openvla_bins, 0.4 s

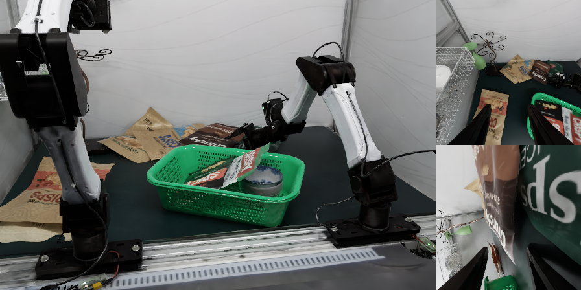R 48 4 1299, -83 27 48, 38 91 14, 58. L -289 -265 877, -10 18 98, 99 -5 12, 56. Camera 507, 0 -93 -36

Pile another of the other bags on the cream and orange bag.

128 135 130 128 128 128 170 128 128 128 128 128 128 162
